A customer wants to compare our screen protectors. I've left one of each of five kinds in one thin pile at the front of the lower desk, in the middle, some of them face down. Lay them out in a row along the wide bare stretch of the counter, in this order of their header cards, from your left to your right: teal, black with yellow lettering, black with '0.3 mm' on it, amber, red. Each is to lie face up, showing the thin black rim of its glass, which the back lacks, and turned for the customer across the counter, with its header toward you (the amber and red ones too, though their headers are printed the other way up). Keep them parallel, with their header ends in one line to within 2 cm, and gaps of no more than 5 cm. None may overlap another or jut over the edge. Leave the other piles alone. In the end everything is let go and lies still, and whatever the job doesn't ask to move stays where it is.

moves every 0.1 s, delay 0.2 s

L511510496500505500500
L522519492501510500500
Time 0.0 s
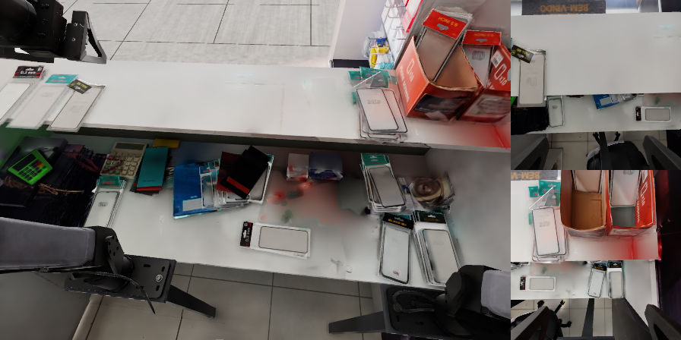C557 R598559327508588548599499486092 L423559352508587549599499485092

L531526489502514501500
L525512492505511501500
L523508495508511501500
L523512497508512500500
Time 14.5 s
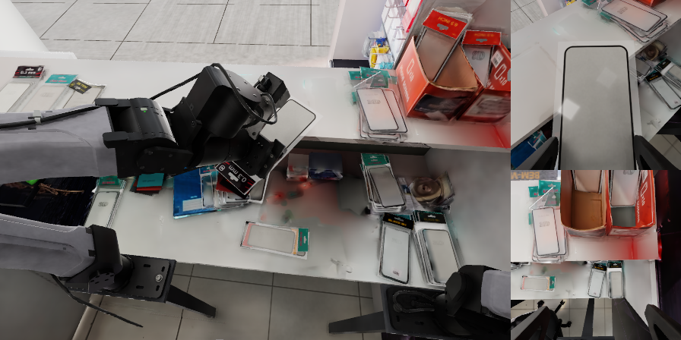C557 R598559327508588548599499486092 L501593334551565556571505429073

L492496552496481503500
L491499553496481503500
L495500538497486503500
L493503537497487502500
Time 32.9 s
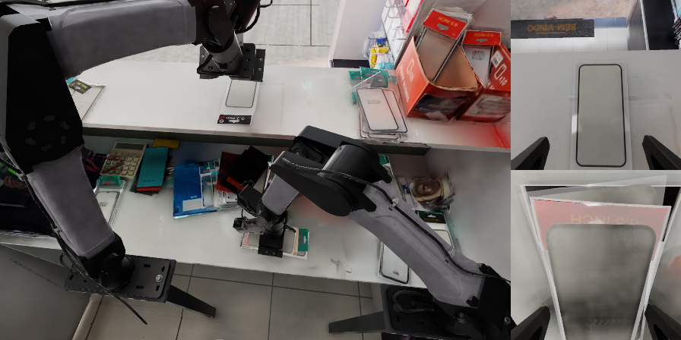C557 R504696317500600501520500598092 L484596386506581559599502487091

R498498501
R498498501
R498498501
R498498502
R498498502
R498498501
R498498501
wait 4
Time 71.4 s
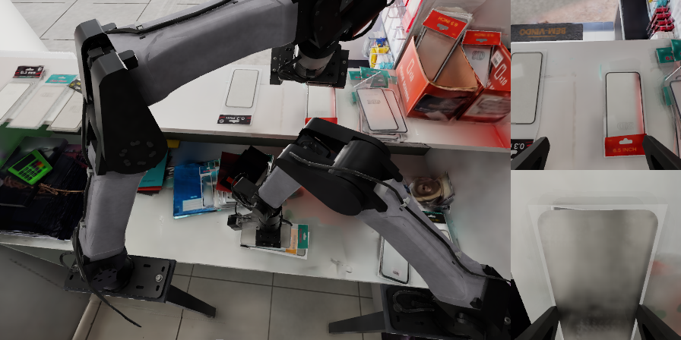C557 R502688318499600501511499599074 L521586368507579561599502486091

R498494502
R499498501
hold
hold
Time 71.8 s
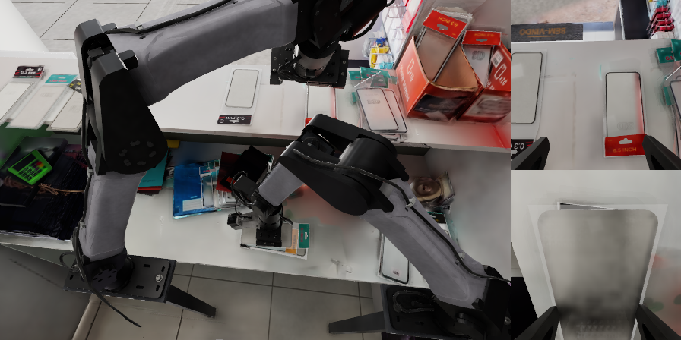C557 R501686319499600501511499599074 L521586368507579561599502486091

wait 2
R508489498499504503500
R516476495497508506500
R520465494496511510500
R507473504498510511500
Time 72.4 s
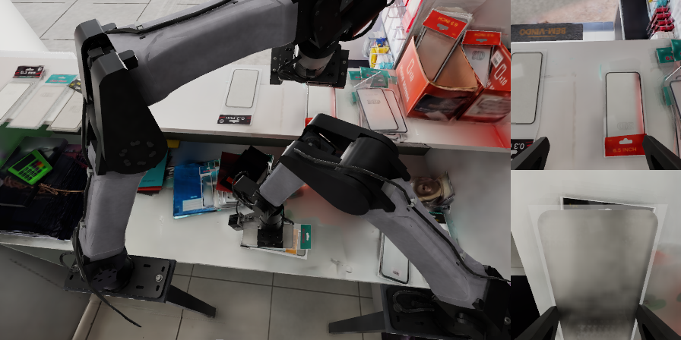C557 R504684316500600499511501599074 L521586368507579561599502486091

R503474504499512513500
R505475498498512513500
R513470490496514513500
R511465492497515515500
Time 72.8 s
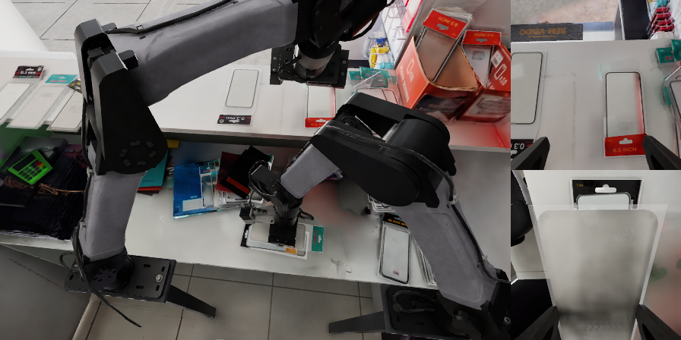C557 R510674314493600495521506598074 L521586368507579561599502486091

R508464493498516517500
R506467492497515517500
R505468490497515517500 L498498498498501494500
R505468488496516518500 L495497497496501488500
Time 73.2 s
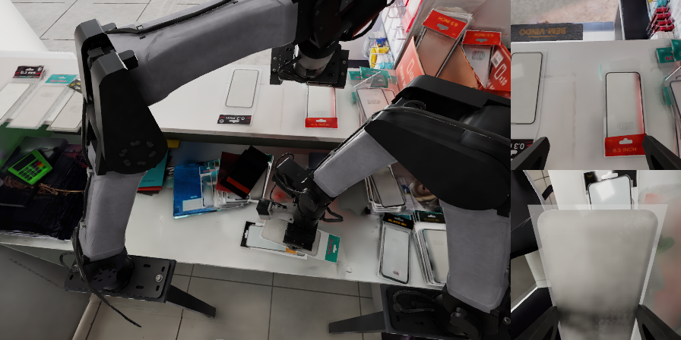C557 R519662308480598492534514593074 L521586368507579561599502486091

R503471489497514516500 L494496497496502485500
R500469488497515518500 L495483497497502478500
R498466488496516519500 L499472497499502471500
R497472490497513517500 L504470497500502473500
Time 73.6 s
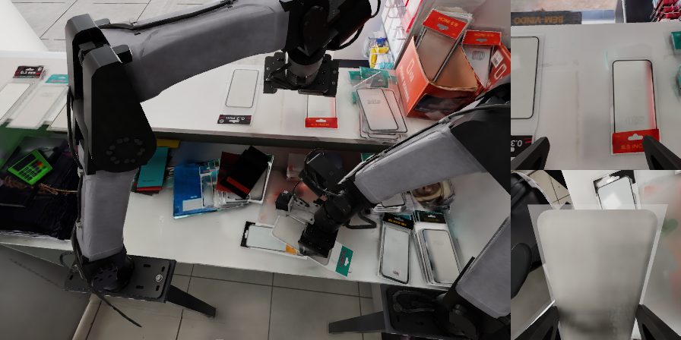C557 R524652302467594492545523587074 L517592367510584554599497486091

R493468492496514517500 L504471497500503472500
R491465490494515518500 L505475496500503470500
R492471491495513516500 L503481494499503475500
R489468493493512515500 L503476495500503474500
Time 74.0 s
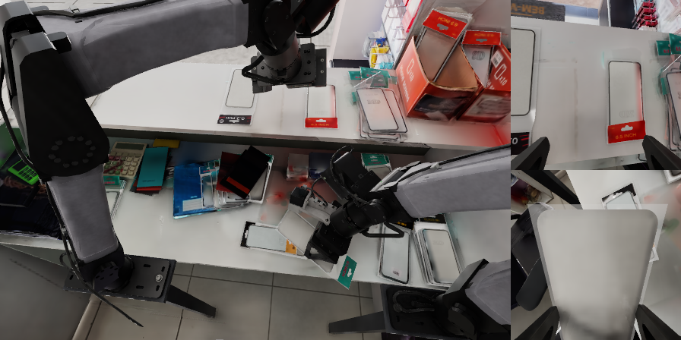C557 R525643298454589496551531581074 L514589366525582551597480486091

R487466492491512514500 L505472496501504472500
R486463493491512514500 L502474494501504473500
R484459497491513516500 L499472493501504471500
R483460500489514516500 L500470492501505469500
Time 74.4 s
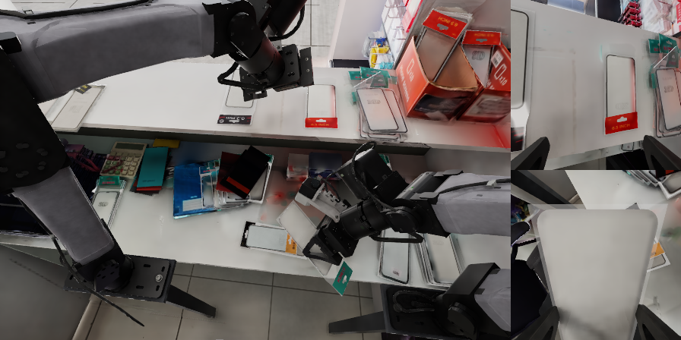C557 R523632296441581500555540573074 L511589364538580546592463487091

R485469502490512513500 L502471493501505473500
R482465510490513515500 L501468492501505471500
R479460518490515517500 L500467490502506469500
R480463518493512515500 L500471490502505474500
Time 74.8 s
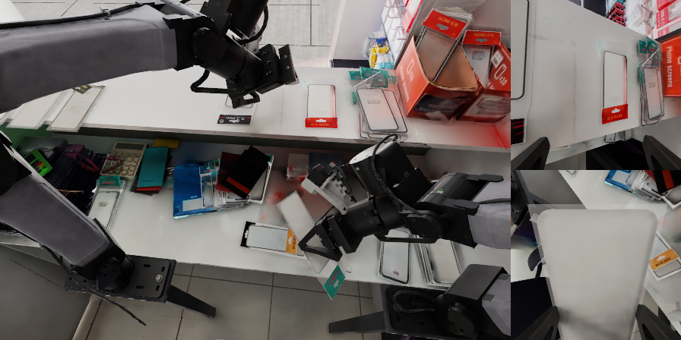C557 R520622295431572502558554561074 L506587362555572542582443490091

R478456527495513518500 L500468490503505472500
R476450533497515520500 L502465490503506469500
R478454532499512519500 L501470490503506474500
R477450536500513520500 L501467490503505473500
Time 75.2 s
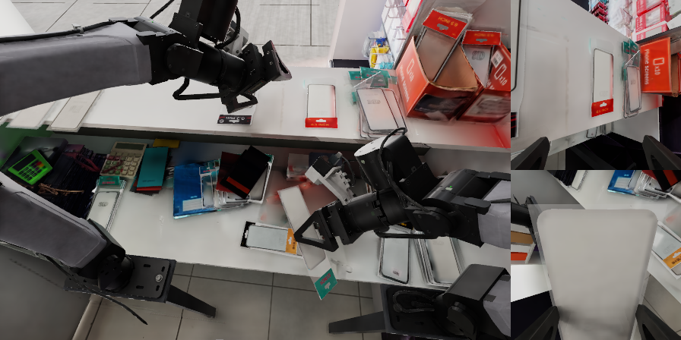C557 R518617297426567503560564547074 L503587360567563539571430492091

R478447540499513522500 L503464489504506470500
R480451537501511520500 L502468488505505474500
R481449540500512521500 L501466489504505473500
R482450542499512521500 L503462488505506471500
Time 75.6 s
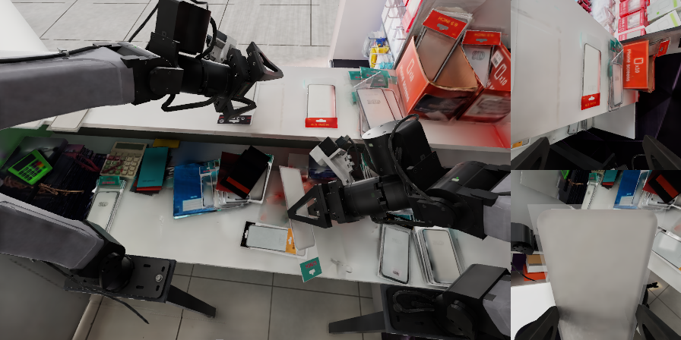C557 R515609304419558510558574534074 L500586358578551536556417497091

R483453540500510519500 L501464488505506474500
R485451543500510520500 L500464486504506473500
R486449544500511522500 L501462484504506472500
R488452542501510520500 L501464483505506474500
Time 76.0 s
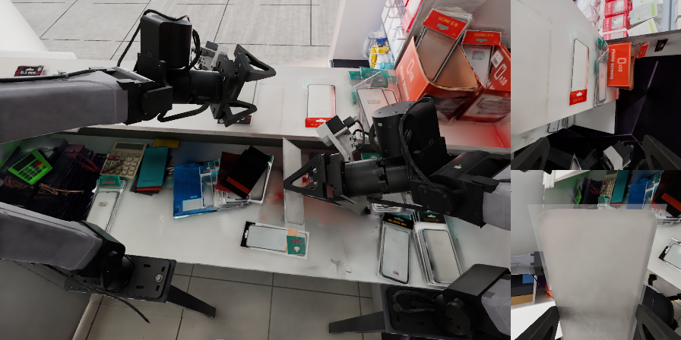C557 R513601312414549518551583521074 L499584356586537534539408501091

R490450544501509521500 L503463478504507474500
R492447547501509522500 L505460473504508474500
R493449545502509521500 L505462471505508476500
R496449545502508521500 L511464470506508479500
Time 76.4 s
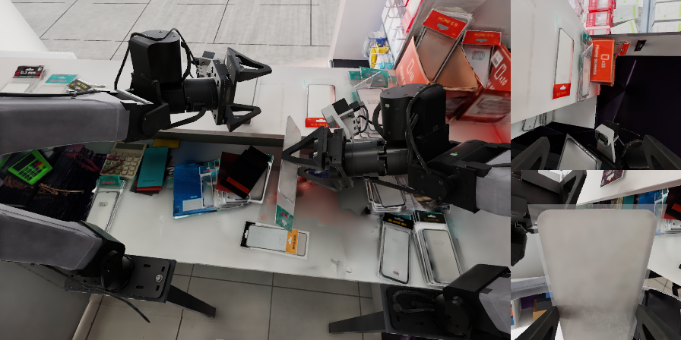C557 R512594321411538525542591509074 L499583354592522531521402506091

R498449544502507521500 L517464470507507483500
R500450545503507521500 L520468470508507486500
R499457534505505516500 L512474479507504489500
R499460529506503515500 L503480488507501491500
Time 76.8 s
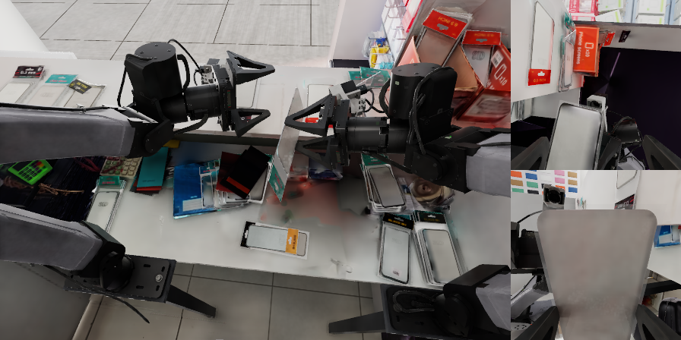C557 R513586333409526533526596496074 L505578346597508524507401508091

R501462527507503514500 L497484494506499493500
R502465528507503513500 L497487494506499494500
R502467526507503512500 L497488493506499495500
R501467523508502510500 L497489493506499495500
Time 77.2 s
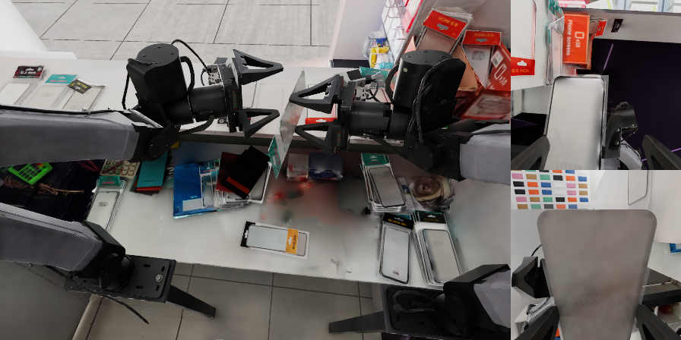C557 R514582338409520536518598492074 L506576345597505523503400507091

R501468521509501509500 L498487494506500496500
R501470520509501509500 L499484495506500496500
R501472519509501508500 L499485497505500496500
R501474519508501508500 L500491498503500497500
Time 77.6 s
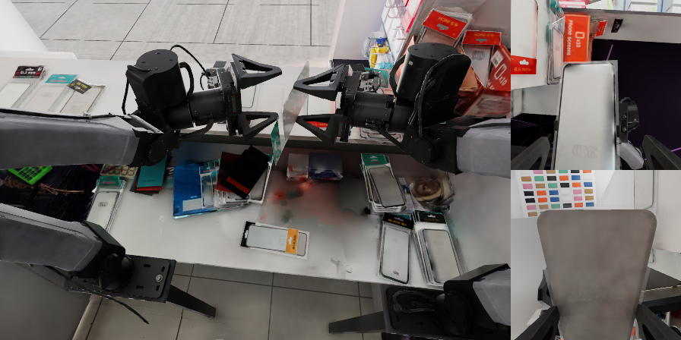C557 R515580342409515539512599490074 L506576344597503524502400506091

R501473518509501507500 L500498500
R500474516510501506500 L500502500
R499476513510501505500 L500504500
R499478512510501505500 L500504500
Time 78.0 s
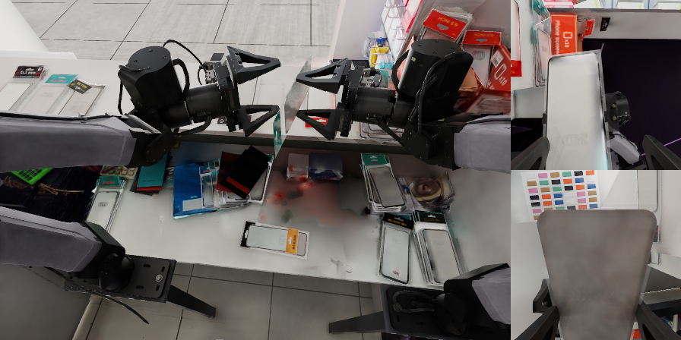C557 R516578344409512540508599488074 L505572343597498524498400502091

R499479512510500505500 L500504500
R499479511510500504500 L500503501
R499481509509500503500 L500502501
R500483505508500503500 L500502501
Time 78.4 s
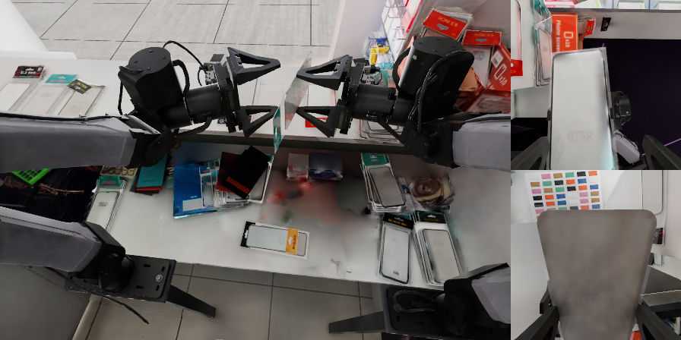C557 R516577346409510540507599489074 L505572343597499524498400502091

R500488503506500502500 L500502501
R500494502504500501500 L500502501
R500498501 L500502501
L500502500
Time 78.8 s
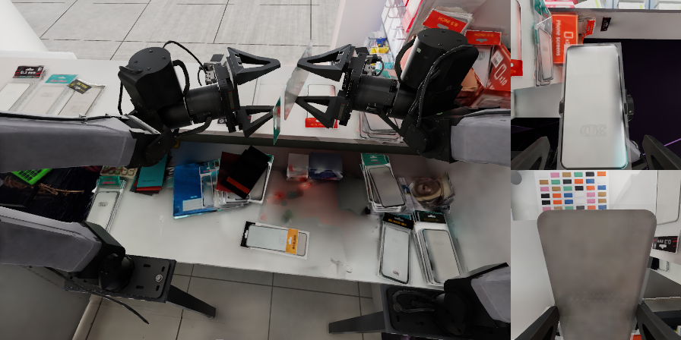C557 R515573347409505540504600496074 L505572343597499524498400502091

hold
L500502501
L500502500
hold
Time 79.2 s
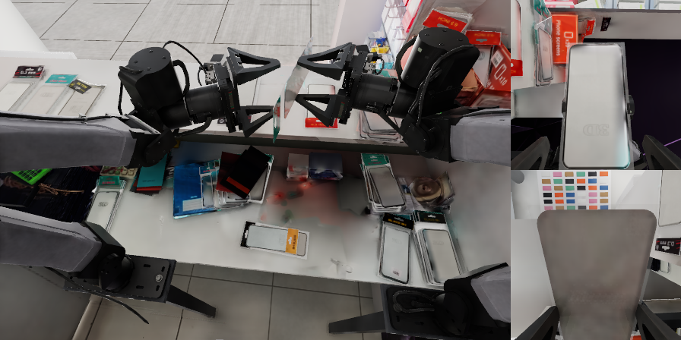C557 R515572347409505541504600498074 L505573343597499524498400502091

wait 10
L504501497
L507500494
L508499493500499500500
L508498493
L505497496
L505497497
L506496497502498499500
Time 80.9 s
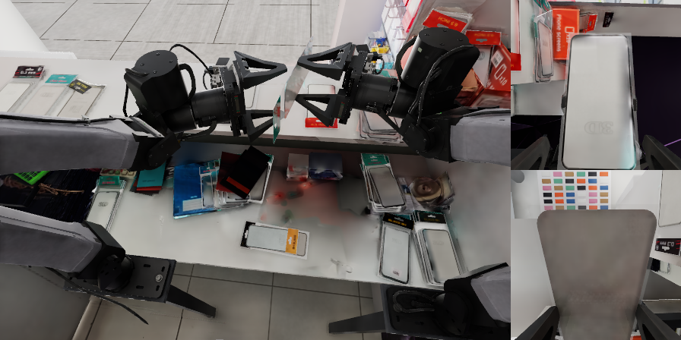C557 R515572347409505541504600498074 L508573341597500523499400503091

L506496497
L504496499
L502496501
L501496501
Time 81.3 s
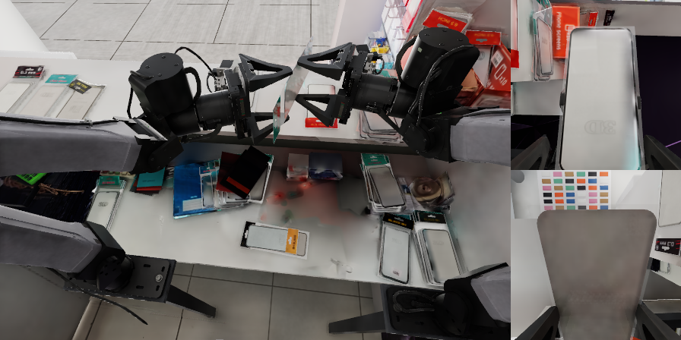C557 R515572347409505541504600498074 L510573339597500524499400503091

L501496501
L501496500
L501496500
L501496500
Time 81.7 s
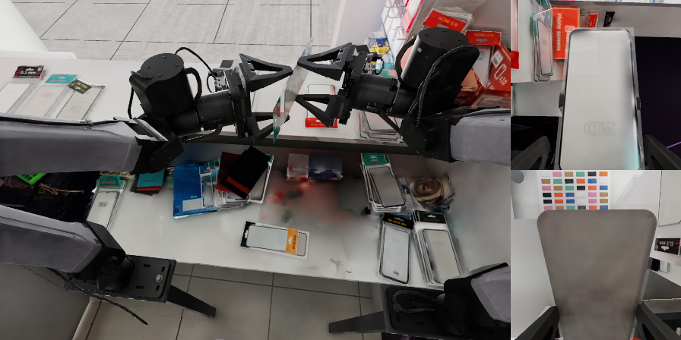C557 R515572347409505540504600497074 L510573339597500525499400503091

L501496500
L500496500
L500496500
L500496500
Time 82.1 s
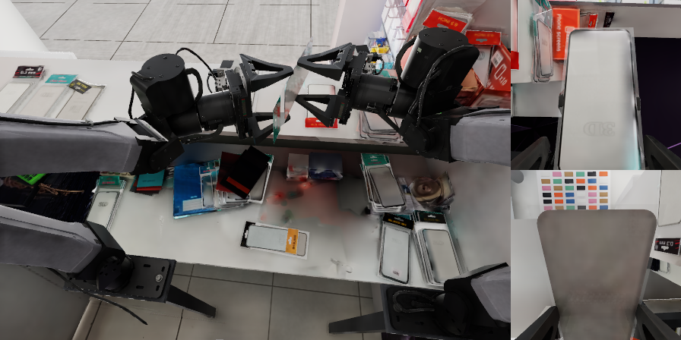C557 R515573347409505540504600497074 L510573339597500525499400503091

L500496500
L500496500
L500496500
L500496500
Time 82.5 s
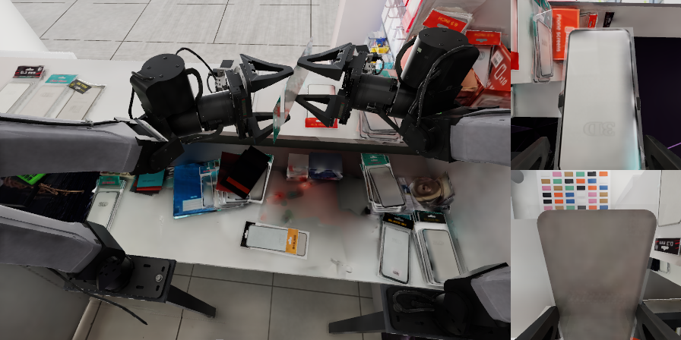C557 R515573347409505540504600497074 L510573339597500525499400503091

L500497500
L500498500
L500498500
hold
hold
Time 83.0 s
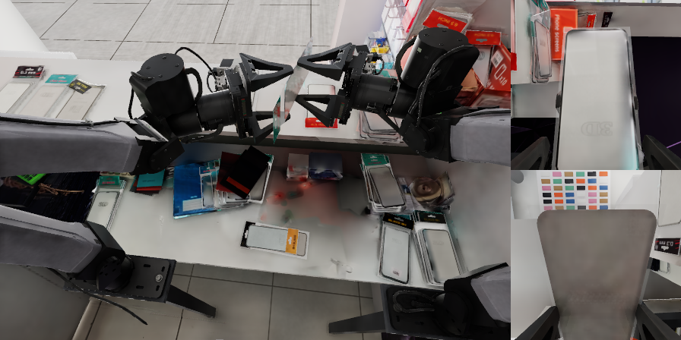C557 R515573347409505540504600497074 L510573339597499525498400502091

hold
L500499500500500500495
L500499500500500500495
L500499500500500500490
L500499500500500500490
L500499500500500500490
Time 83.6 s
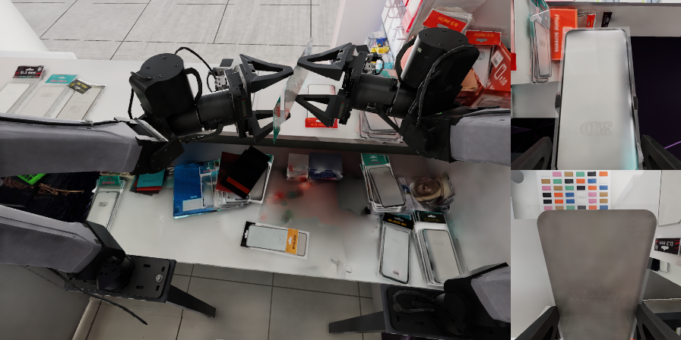C557 R515573347409505540504600497074 L510573339597499525498400502085

L500499500500500500490
L500499500500500500490
L500499500500500500490
L500499500500500500495
